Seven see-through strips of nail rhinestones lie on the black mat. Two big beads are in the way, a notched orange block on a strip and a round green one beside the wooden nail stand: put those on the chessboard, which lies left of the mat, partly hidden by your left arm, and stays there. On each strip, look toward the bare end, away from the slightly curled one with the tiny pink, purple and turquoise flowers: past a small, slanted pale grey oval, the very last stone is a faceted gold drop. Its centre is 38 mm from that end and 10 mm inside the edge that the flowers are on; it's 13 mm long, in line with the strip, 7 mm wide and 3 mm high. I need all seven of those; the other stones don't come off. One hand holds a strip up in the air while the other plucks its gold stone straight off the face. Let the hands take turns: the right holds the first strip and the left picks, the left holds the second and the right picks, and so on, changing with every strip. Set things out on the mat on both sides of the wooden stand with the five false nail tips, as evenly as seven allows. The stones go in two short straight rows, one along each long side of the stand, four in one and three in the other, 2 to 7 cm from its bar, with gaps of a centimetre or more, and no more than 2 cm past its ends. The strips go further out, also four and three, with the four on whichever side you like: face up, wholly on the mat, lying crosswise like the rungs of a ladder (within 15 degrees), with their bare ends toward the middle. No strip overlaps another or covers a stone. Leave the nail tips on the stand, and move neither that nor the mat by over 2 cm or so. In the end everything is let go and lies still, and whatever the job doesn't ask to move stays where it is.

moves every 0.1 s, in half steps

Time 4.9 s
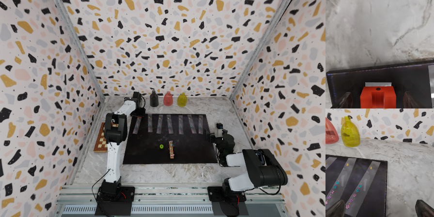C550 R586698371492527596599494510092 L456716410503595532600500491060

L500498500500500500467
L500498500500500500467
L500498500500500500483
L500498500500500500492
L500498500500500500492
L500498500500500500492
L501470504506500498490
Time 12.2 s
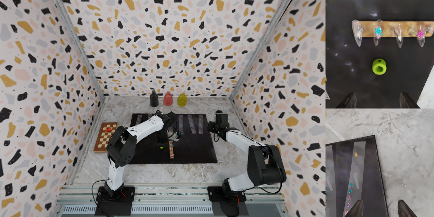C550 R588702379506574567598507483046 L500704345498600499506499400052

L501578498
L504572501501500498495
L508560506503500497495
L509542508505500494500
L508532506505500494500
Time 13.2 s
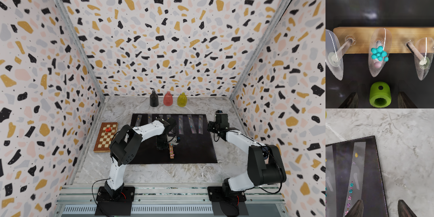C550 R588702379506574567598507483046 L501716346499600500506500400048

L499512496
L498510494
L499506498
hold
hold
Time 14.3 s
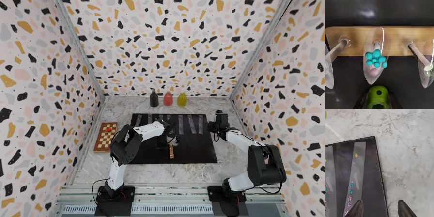C550 R588701379506574567598507483046 L500717345499600499506499400024

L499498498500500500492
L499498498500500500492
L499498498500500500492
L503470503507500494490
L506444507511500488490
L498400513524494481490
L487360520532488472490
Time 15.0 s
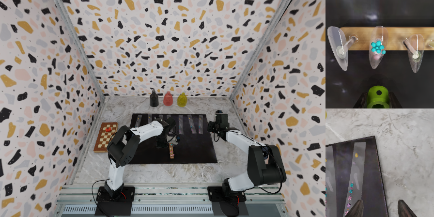C550 R588701379506574567598507483046 L501711346503600504506504400024

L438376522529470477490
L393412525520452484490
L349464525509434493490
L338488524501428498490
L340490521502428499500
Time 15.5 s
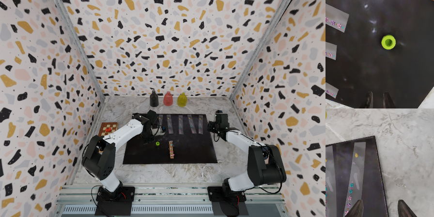C550 R588701379506574567598507483046 L478699349508599514538510408014

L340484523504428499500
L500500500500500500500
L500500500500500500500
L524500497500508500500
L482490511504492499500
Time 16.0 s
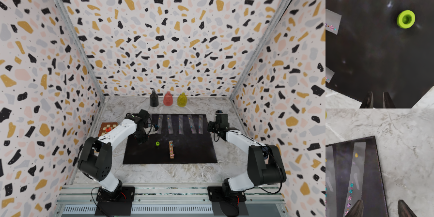C550 R588701379506574567598507483046 L470700349507599511548507412013

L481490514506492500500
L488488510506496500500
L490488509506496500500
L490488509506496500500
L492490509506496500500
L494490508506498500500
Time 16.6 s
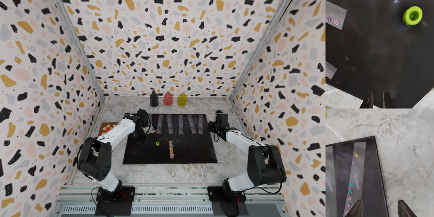C550 R588701379506574567598507483046 L468700349506599512550507413013

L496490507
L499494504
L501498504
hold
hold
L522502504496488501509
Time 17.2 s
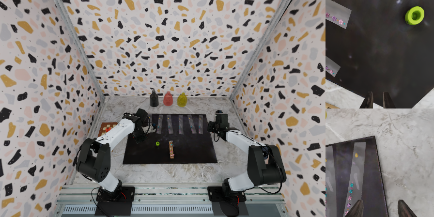C550 R588701379506574567598507483046 L468699350506599514550509414015

L543502506492476502509
L577504513487458504523
L604510514481442506518
L600514507476438505520
L583514499476436505512
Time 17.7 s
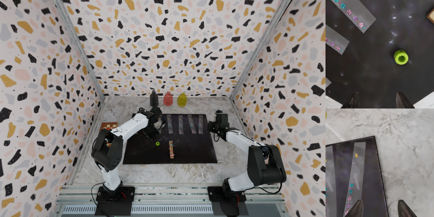C550 R588701379506574567598507483046 L484699355504599510566505425044

L552512491479446506511
L536510488481456506505
L518512482485472506500
L508512483487482506500
L503512482489490505500
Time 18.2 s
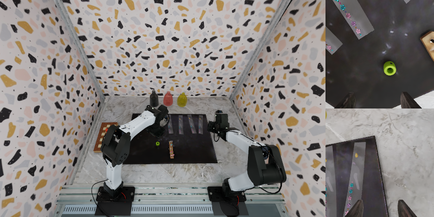C550 R588701379506574567598507483046 L491699355501600505582502443054

L504510486490496503500
L505512488492498502500
L505512490492498502500
L506510492494500502500
L505506494
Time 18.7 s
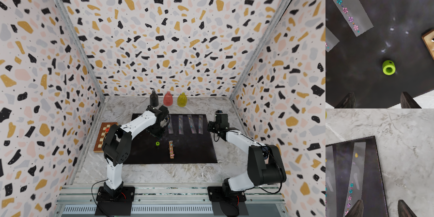C550 R588701379506574567598507483046 L491700354499600502583502444054

L503502495
hold
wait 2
L508516491498502501495
L514534483496506501495
L517558480496508501494
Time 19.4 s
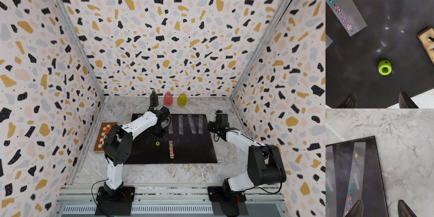C550 R588701379506574567598507483046 L493702352499600501582501442049

L513580480494506502500
L507584490
L504576501
L507554509
L505540509505500496500
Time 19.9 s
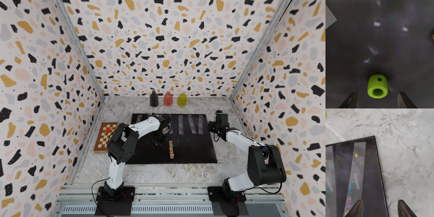C550 R588701379506574567598507483046 L493714350498600497581500441047

L504526507
L501518502
L500514500
L498514499
L497514497
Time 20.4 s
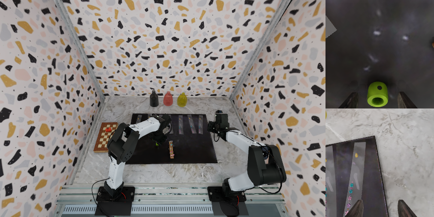C550 R588701379506574567598507483046 L494715351499600499581500441047

L497514497
L497510497
L498506501
hold
hold
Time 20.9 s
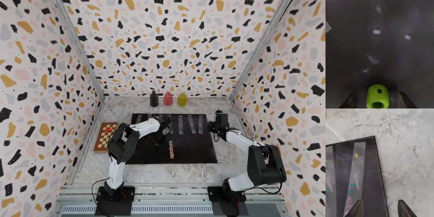C550 R588701379506574567598507483046 L494717350499600499581500441047

hold
hold
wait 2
L500500500500500500469
L500500500500500500469
L499500498500500500483
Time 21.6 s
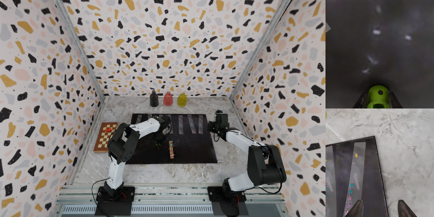C550 R588701379506574567598507483046 L494717350499600499581500441024

L500500500500500500492
L500500500500500500492
L500498500500500500492
L504470505507500494490
L507440509513500488490
L492396517526494480490
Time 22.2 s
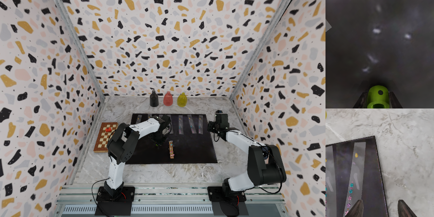C550 R588701379506574567598507483046 L494715350500600501581500441024

L479356523536488473490
L429372522533474478490
L382412524523458487490
L344466516507446496490
L335490512502444499490
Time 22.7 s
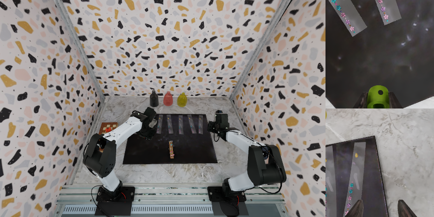C550 R588701379506574567598507483046 L475699353508599515592499460024

L334490510502444501490
L336482510504444501490
L337476511506446500490
L333480506504446501490
R479508498498500501500 L334484502502448501490
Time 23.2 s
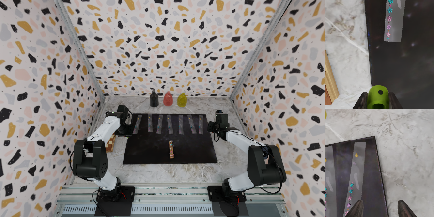C550 R588701379506574567598507483046 L444699356502599516600499497024

R460514497496500499500 L336484501501450502490
R432526495493502498500 L343484504501452502490
R412536492489504497500 L347484511501454502490
R428546489486506496500 L373512507492464500490
R454552490484510494500 L395536503484470496490
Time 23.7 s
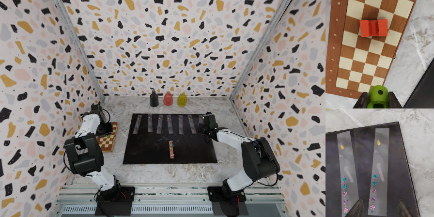C550 R573708378505578563599505487046 L410701356497599512593498536024

R488552489484512494500 L443556496479484493490
R504548491485510492500 L473558493477494494490
R508534491490508493500 L492536494484500496490
R505522494492504494500 L491516498491502498490
R501512498495504497500 L490496503
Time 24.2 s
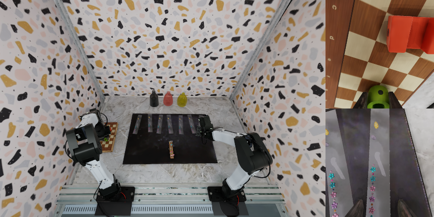C550 R573716376509582556598501482046 L406712354502600499591499541024

R501506498 L490492503
L492492502
L492492502
L492492502
L492492502
L492492502
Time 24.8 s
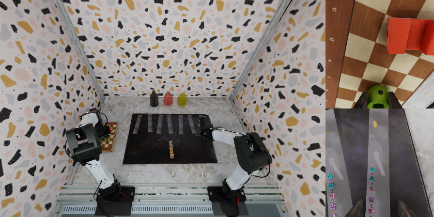C550 R573716376510583556598501481046 L406711355502600499591499540024

L494492502
L496496499
L497498497
hold
hold
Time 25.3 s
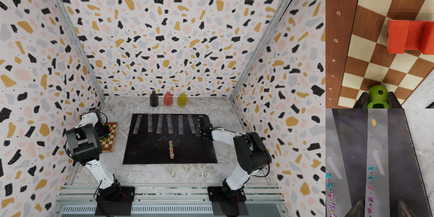C550 R573717376511583555598500481046 L405711355501600499592499540024

hold
hold
R496502501
R494504500
R494504500
R496502501
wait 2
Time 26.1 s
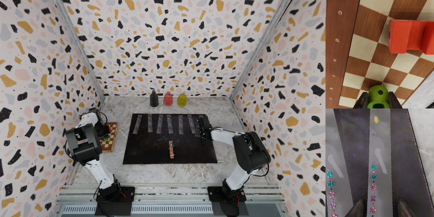C550 R572717376511583554598500481046 L405711355501600498592500540024

R501498502500500500474 L500500500502498499517
R501498502500500500474 L500500500502498499517
R501498502500500500486 L500500500500500500513
R501500502500500500490
R502502499499500498490
R502502499499500498490
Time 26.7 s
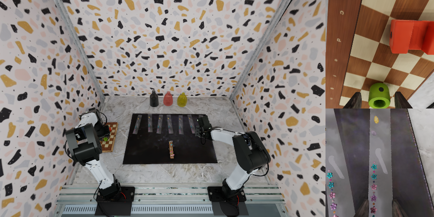C550 R572717376511583555598499481030 L405711354501600498592500540040

R499474504507500502490 L502474501
R498450509514500504490 L502448501
R488422508521496508490 L507406502
R476396505528492511490 L513374502502498501500
R452404491524482510490 L552384502502494499500
